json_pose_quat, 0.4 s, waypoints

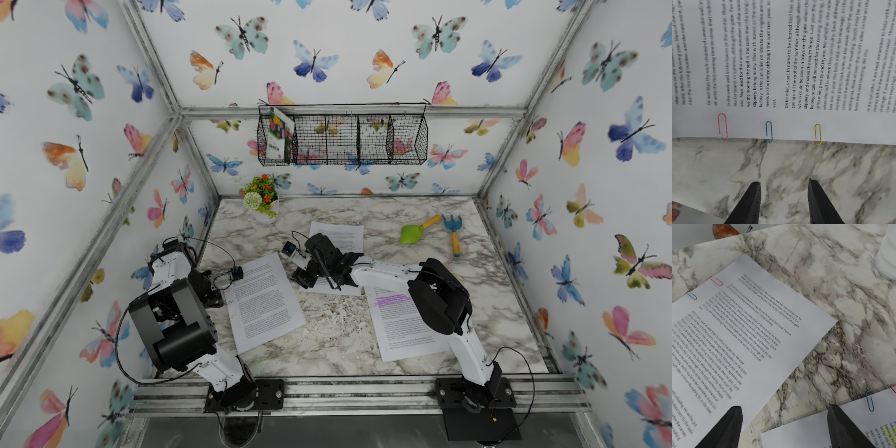R 335 193 94, 31 71 -63, 92 -39 2, 61. L 242 423 78, 6 -16 -99, -90 -44 2, 34. Camera -123 67 890, 63 -1 -78, -1 -100 0
{"right": {"position": [0.335, 0.193, 0.094], "rotation": [0.229, -0.748, -0.505, -0.364], "gripper": 0.061}, "left": {"position": [0.242, 0.423, 0.078], "rotation": [0.051, 0.847, -0.525, 0.068], "gripper": 0.034}}

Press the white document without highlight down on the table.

{"right": {"position": [0.320, 0.236, 0.078], "rotation": [0.237, -0.727, -0.566, -0.308], "gripper": 0.059}, "left": {"position": [0.243, 0.422, 0.078], "rotation": [0.049, 0.847, -0.525, 0.066]}}
